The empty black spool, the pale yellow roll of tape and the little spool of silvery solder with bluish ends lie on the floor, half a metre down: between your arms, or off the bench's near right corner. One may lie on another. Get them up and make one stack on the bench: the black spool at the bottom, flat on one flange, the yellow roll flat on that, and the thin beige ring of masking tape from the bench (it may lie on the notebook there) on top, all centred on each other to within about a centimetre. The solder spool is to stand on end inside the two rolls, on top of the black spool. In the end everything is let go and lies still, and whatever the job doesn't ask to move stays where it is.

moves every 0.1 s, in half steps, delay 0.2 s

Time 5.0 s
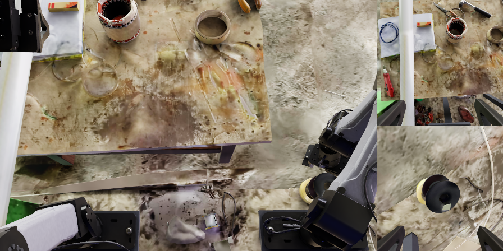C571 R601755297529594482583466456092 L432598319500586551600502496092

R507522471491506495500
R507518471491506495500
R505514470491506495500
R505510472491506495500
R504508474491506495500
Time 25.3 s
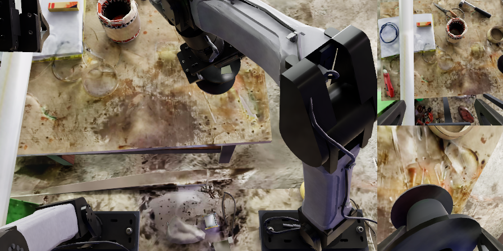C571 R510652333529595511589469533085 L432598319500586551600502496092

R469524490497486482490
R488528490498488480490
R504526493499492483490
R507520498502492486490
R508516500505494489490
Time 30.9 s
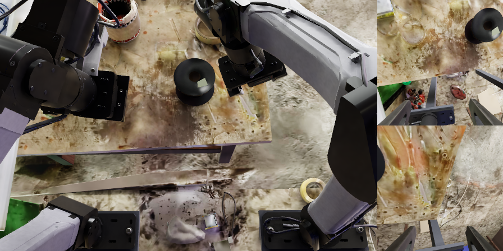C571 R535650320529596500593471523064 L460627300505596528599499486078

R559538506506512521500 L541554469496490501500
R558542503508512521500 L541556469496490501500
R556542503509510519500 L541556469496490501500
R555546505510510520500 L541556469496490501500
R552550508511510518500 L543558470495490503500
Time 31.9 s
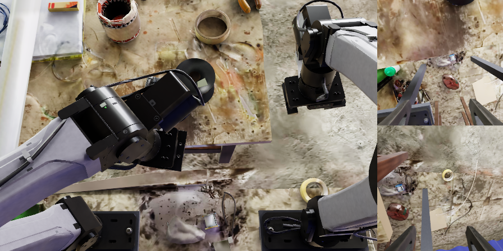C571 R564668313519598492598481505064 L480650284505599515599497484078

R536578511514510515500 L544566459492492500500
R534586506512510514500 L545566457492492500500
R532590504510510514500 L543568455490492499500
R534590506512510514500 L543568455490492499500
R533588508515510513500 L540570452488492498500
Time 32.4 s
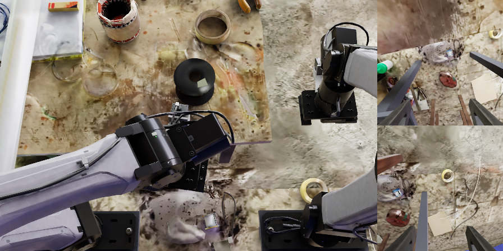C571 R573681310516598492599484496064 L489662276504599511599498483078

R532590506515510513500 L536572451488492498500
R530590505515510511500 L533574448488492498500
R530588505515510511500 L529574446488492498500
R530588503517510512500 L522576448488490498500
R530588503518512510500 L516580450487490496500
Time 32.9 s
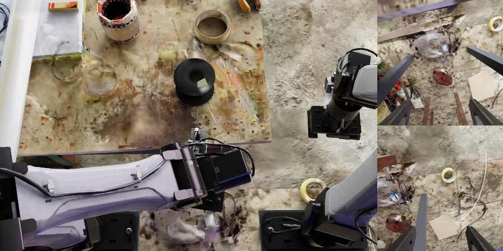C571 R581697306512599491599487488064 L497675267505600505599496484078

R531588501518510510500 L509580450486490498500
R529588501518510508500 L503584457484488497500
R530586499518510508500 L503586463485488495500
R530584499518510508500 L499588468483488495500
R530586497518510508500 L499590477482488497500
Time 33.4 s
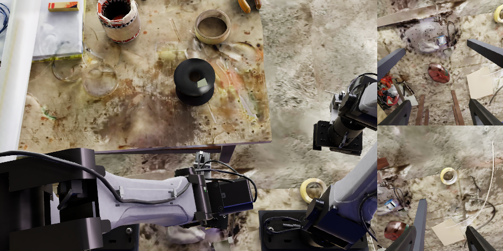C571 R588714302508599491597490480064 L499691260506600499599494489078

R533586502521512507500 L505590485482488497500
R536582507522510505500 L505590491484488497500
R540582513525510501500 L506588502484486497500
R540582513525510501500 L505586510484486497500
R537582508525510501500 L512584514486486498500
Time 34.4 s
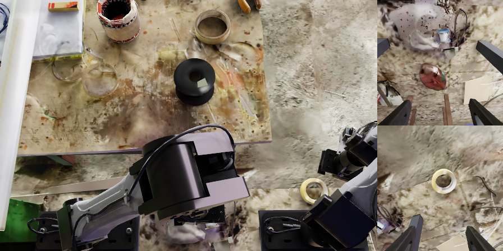C571 R601746291504600496593495463064 L502726261506599485600494504078

R528580492523510501500 L510586503492490506500
R526580491523510501500 L508588502491488508500
R526580491521508500500 L504588501493486508500
R524578491521508500500 L499588502493486510500
R517566493521506500500 L495590503493484510500
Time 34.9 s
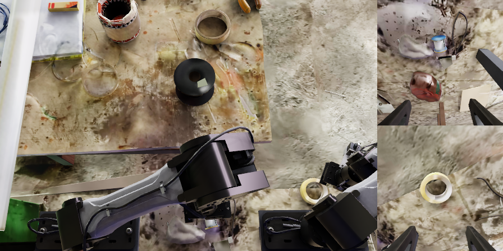C571 R607763286504600500589496455064 L507743263507598483599494508078

R510552495519506500500 L492588504493484510500
R503542497518504502500 L489580501493484510500
R501532503516502501500 L484562497494488513500
R498522506516502501500 L482550498495490511500
R493514508515500500500 L478544497494490513500
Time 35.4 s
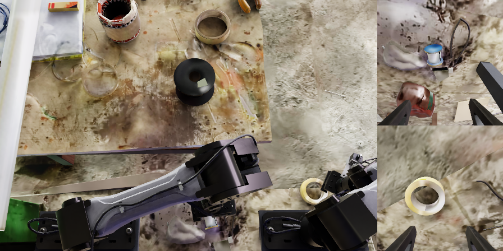C571 R611773283505600503587497451064 L512759265508598483599495515078

R491512508514500502500 L470544497493490515500
R489512507514500502500 L462542494493492517500
R489512507514502502500 L456532493493492517500
R488510505514502502500 L454528492492494518500
R488510505514502502500 L454528492492494518500
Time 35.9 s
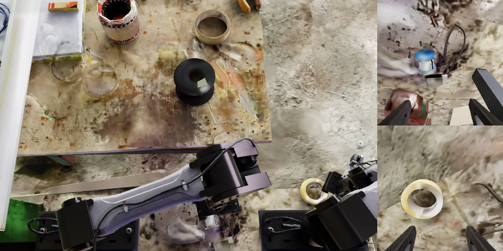C571 R612774283506600504587497452064 L515765267510598484598493518078

R489508507514502502500 L456532493493494517500
R489508507514502502500 L453530489492494518500
R489506507512500502500 L449528488492494518500
R494504506508500500500 L451524489492494518500
R498500506 L453520489492494518500
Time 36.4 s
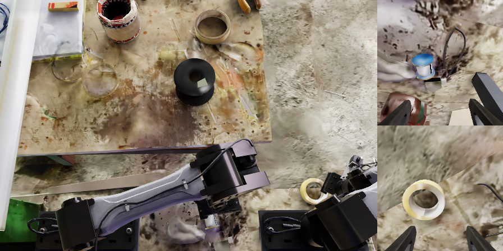C571 R611775283505600508587500451064 L516768268510598484598493519078

L452518487492494518500
L452516487493496517500
L450516486493496517500
L448516486492496518500
L450514486493496517500
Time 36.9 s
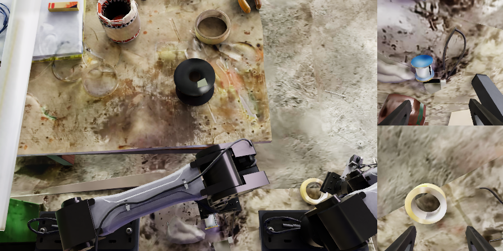C571 R611775284505599511587501451064 L517769268510598484598493520078

L454512486493496517500
L469506490495498511500
L485502493496498505500
L495500496
hold
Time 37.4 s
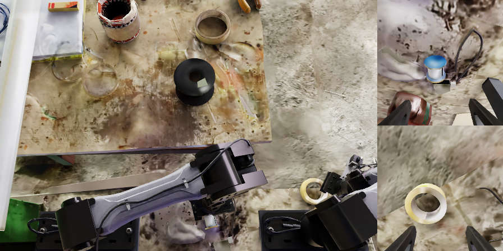C571 R611775284505599511587501451064 L511770267504598482598500521078

hold
hold
R497512495 L496510499
R498526493 L494522500498502499500
R499540491 L493536502
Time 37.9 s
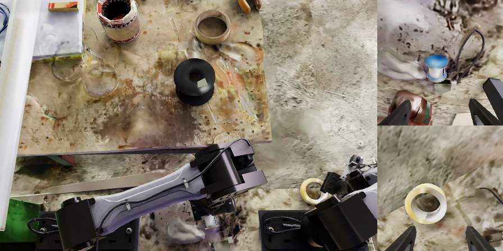C571 R611775284505599511587501451064 L510770266503598481598501522078

R503550490 L499542504
R506550494 L503540505
R508550496 L505540504501506496500
R503550497 L508540502501506496500
R499550496 L506542502501506498500
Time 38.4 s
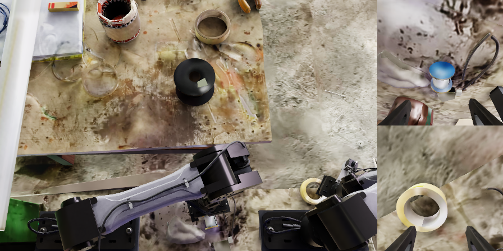C571 R611785283506599511587500450064 L508779266503598480597502523078

R497550495 L506542502501506498500
R494550494 L504542499501506498500
R493534496498500506500 L503528499501506498500
R491524495498500506500 L503526499500506500500
R493516496498500506500 L504524499500506500500
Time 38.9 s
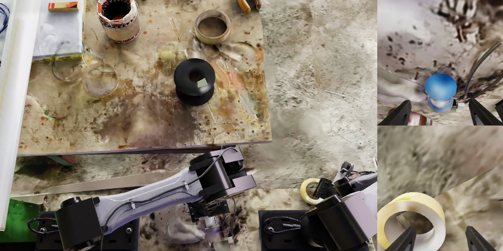C571 R612794283508599512587499451064 L508788266503598480597502523078

R494518498 L510526501501506498500
R492514498 L504518499501506498500
R490510497498500506500 L503514497501506498500
R490506497498500506500 L505514497501506498500
R494504498 L509516499501506498500
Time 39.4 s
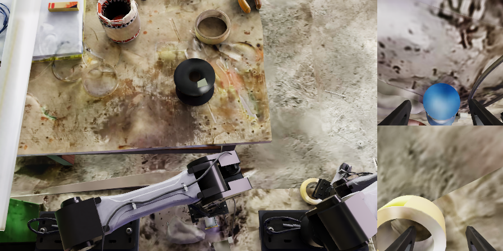C571 R612796283508599511587499451064 L508792266503598480597502523078

R494504498 L509518499501506498500
R494504498 L507510498501506498500
R496504499 L505508497501506498500
R494502498 L505506497501506498500
R494502498 L509504499501506498500
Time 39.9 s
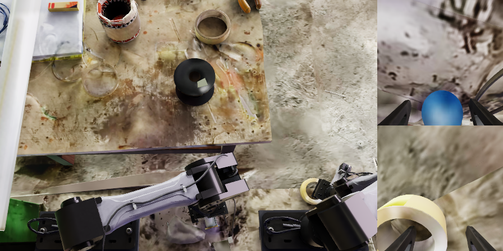C571 R611797282506599511587500451064 L508795266503598480597502523078

L509502499501506498500
L509500499501506498500
L509500499501506498500
L509500499501506498500
L507500498501506498500
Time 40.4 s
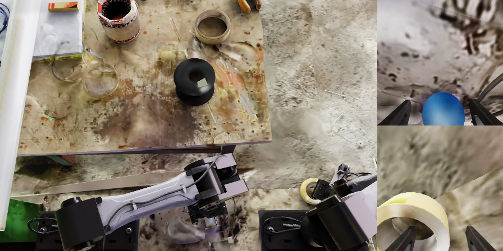C571 R610797282505599510587501451064 L508796266503598479597502523078

L504500499
hold
hold
R502500501500500500460 L500500500500500500460
R504500501500500500460 L500500500500500500460
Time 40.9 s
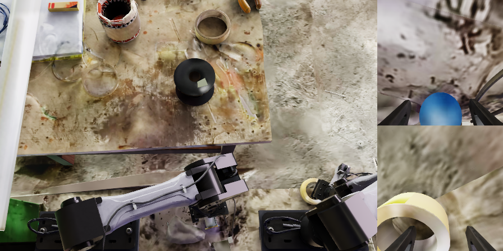C571 R610797282505599510587501451064 L508796266503598480598501521078

R502500501500500500460 L500500500500500500460
R500500500500500500475 L498500499500500500460
R498500499500500500482 L498500499500500500460
R498500499500500500482 L498500499500500500460
R498500499500500500482
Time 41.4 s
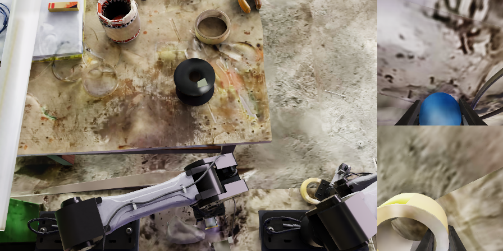C571 R611797282505599511587501451018 L509796266503598480598501521051

L498486499
L500472500
R498484499 L504444499
R498470499 L514418502
R503444503 L548386513508502488490
R521418513501498496490 L581370523511504478490
R549384536503494490490 L585358524512506474490
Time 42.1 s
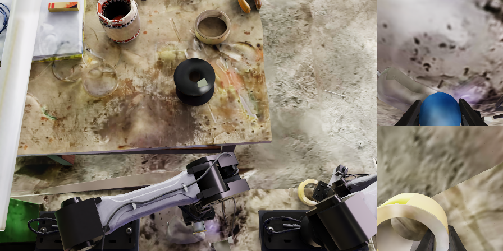C571 R604796279499600508587504451018 L497788262493597476597512521051

R563362553506492487490 L569356522514506475490
R551350564505488489490 L545352516513506479490
R532348566505484491490 L528350511512508481490
R506352567501482496490 L526348512512510481490
R489354562499484502490 L527344515513510479490
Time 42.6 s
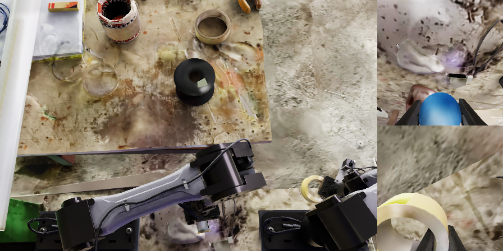C571 R606774282498600507588505454018 L501764262498598478598506518051

R478356558498486506490 L527348515515510478490
R472356556498488506490 L523352514515512478490
R464356554498490508490 L516362509519512481490
R457356551497490510490 L509368505517512485490
R451356550497490510490 L503374497522510490490
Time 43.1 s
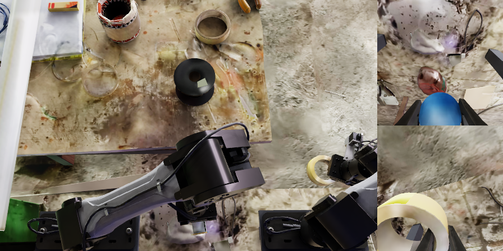C571 R603747294496600508594506467018 L499735261504598481599499512051

R446356546497490510490 L496380492525510493490
R441358542495490509490 L496386492531508495490
R434360536495490511490 L492390498536506499490
R435360534495492511490 L494388519542502499490
R431358527495492511490 L492382539548500500490
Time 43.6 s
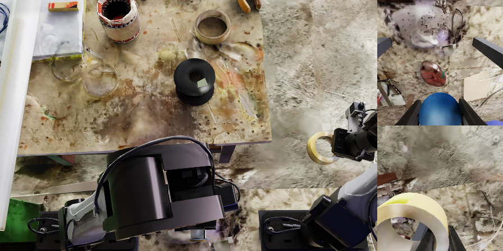C571 R596719305494599508597508478018 L498712257509599491600491500051

R426358523493492510490 L483382568552498502490
R427358525495490511490 L475384586553500504490
R429356532496490507490 L472392596551500504490
R430356535498490506490 L477394600550504501490
R426362529498492506490 L477400600547504498490
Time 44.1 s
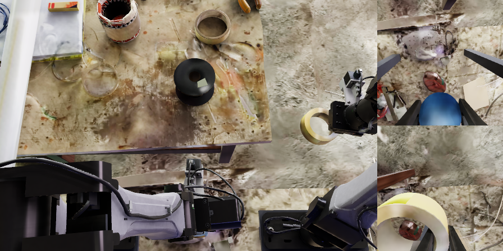C571 R585694313490599507599511489018 L497692261511599513599490493051

R423372524498492506490 L478402596545504495490
R423390518497494503490 L474406590544504495490
R424402514497496501490 L471408585544504495490
R424414514500496500490 L465412583544504495490
R426418515503498499490 L460414580545504495490
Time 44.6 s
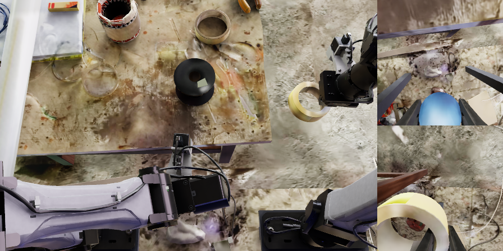C571 R571671321487599505599513500018 L490676276512593534599492489051

R427422519505498497490 L455418578545504495490
R426422521508498496490 L447422576545502495490
R426424523508498494490 L443424574545502497490
R426426521509498492490 L444424572547500498490
R428428522509498490490 L446420571549500499490
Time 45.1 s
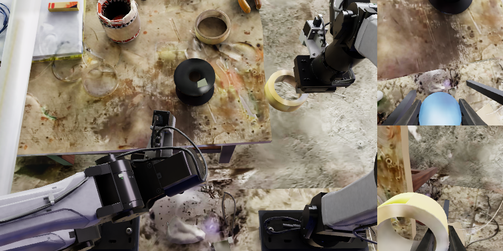C571 R557662324486599503599514507018 L483665286516586548598491485051

R429430520509498490490 L447420569549500499490
R431434520509498490490 L445418569551498499490
R431440520509498490490 L445414569553498498490
R431448518508500488490 L447414567553498498490
R431456518506500487490 L450408566554498496490
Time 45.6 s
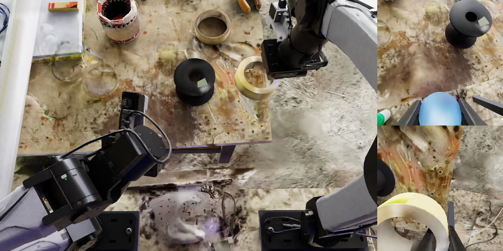C571 R540652328486599505598513516018 L472655295517575564598493482051

R429460518506500487490 L457402564556500495490
R431460518508500488490 L466392563559504491490
R431460518510500488490 L468384563564506491490
R455468515509502490490 L486396552555506490490
R459476517508502488490 L493398548555508490490
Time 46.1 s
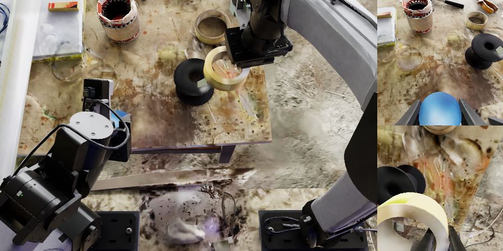C571 R522645331488599506597510524018 L457645304511559580599500487051

R461482517508500488490 L499400544554510490490
R454484519510498488490 L491396543556506488490
R455484515510498488490 L491392543555504490490
R466482515511500491490 L499396537554506490490
R481488515511502491490 L500400534551504491490
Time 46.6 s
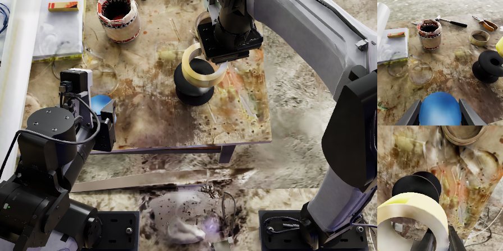C571 R512644332491599506596507528018 L452640309511550586599502486051

R489496513511504491490 L501406530549504492490
R496500513511504493490 L502408528547502492490
R493502515511504493490 L499408525545502491490
R493504515511502493490 L497408524545500491490
R493508515511502493490 L499412523544500493490
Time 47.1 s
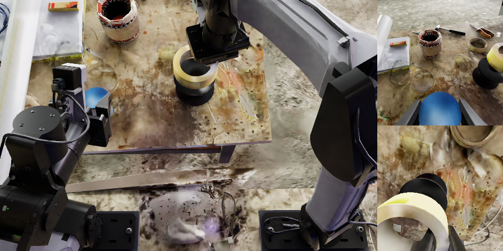C571 R509645332493600506596505529018 L451638310513545588599502484051

R496510513510504495490 L502414521542500492490
R498504514510504495490 L502416521542500494490
R498502514512504495490 L502416520540500494490
R495500515512504495490 L502416520540500494490
R497500516512504495490 L502424520536500492490
